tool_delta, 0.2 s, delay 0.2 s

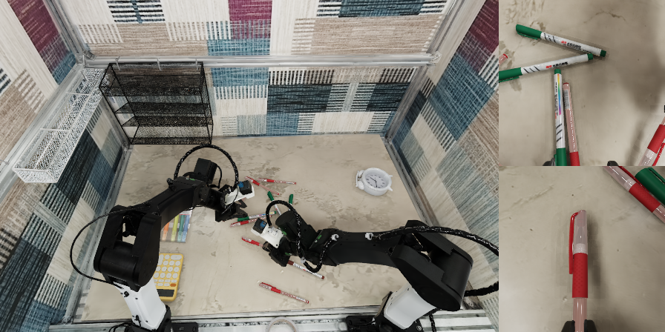R 44 841 349, -58 76 29, 46 1 89, 8. L -33 776 446, 73 68 7, 11 -1 -99, 32. Camera 880, -1 78 63, 100 1 0

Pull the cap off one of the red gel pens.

R521535462517513482492 L520520514498500502499
